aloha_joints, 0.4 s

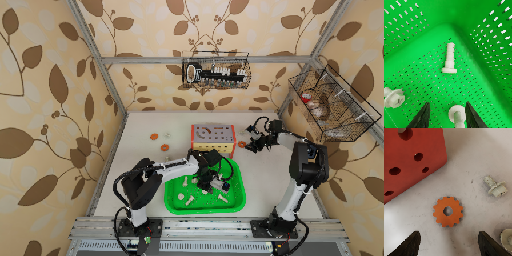R joints -9 113 74 -28 -34 -54, 442 -277 50, 39 50 -77, 79 -62 0, 72. L joints -55 104 71 -45 23 63, 163 -33 64, -21 -37 -90, -87 50 -1, 45. Camera -112 57 875, 63 2 -77, 1 -100 -1
[-0.952, 1.815, 1.246, -0.793, 0.398, 1.108, 0.48, -0.150, 1.968, 1.289, -0.495, -0.585, -0.935, 0.77]

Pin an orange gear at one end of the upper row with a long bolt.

[-0.964, 1.840, 1.279, -0.807, 0.445, 1.146, 0.47, -0.150, 1.968, 1.293, -0.498, -0.585, -0.935, 0.76]
